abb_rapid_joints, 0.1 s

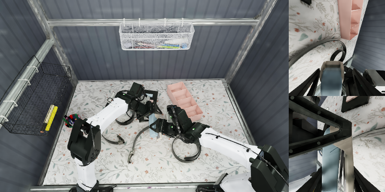R joints 42 81 52 -13 -14 55, 275 -12 150, 39 66 -64, 3 -71 -71, 60. L joints -29 110 91 -43 37 -44, 346 -10 153, 2 -71 -70, 8 -70 71, 78. Camera -111 44 898, 62 0 -78, -1 -100 -1
T_ROB_R: MoveAbsJ [41.6,81.4,52.4,-12.9,-14.1,54.9], vmax, fine, tool0;
T_ROB_R: g_MoveTo 60.2;
T_ROB_L: MoveAbsJ [-28.9,110.0,90.6,-43.3,37.1,-44.0], vmax, fine, tool0;
T_ROB_L: g_MoveTo 77.5;

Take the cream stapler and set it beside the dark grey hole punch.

T_ROB_R: MoveAbsJ [41.6,81.4,52.1,-12.9,-13.9,55.0], vmax, fine, tool0;
T_ROB_R: g_MoveTo 48.8;
T_ROB_L: MoveAbsJ [-29.1,110.3,89.4,-42.6,35.3,-44.7], vmax, fine, tool0;
T_ROB_L: g_MoveTo 35.3;
